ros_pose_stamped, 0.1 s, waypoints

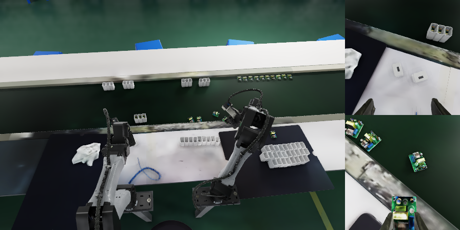R 406 -350 73, 50 35 -79, 64 -77 7, 25. L 269 232 178, 62 22 -75, 33 -94 -1, 66. Camera -157 8 984, 56 -3 -83, -7 -100 -1
right_pose: {position: {x: 0.4062, y: -0.3500, z: 0.0730}, orientation: {x: -0.887, y: -0.332, z: -0.311, w: 0.078}}
right_gripper: {position: 0.0251}
left_pose: {position: {x: 0.2694, y: 0.2321, z: 0.1778}, orientation: {x: -0.923, y: -0.157, z: -0.346, w: 0.063}}
left_gripper: {position: 0.0661}

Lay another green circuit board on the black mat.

right_pose: {position: {x: 0.3671, y: -0.3917, z: 0.0856}, orientation: {x: -0.907, y: -0.263, z: -0.329, w: 0.033}}
right_gripper: {position: 0.0000}
left_pose: {position: {x: 0.2699, y: 0.2315, z: 0.1775}, orientation: {x: -0.922, y: -0.157, z: -0.347, w: 0.064}}
left_gripper: {position: 0.0669}
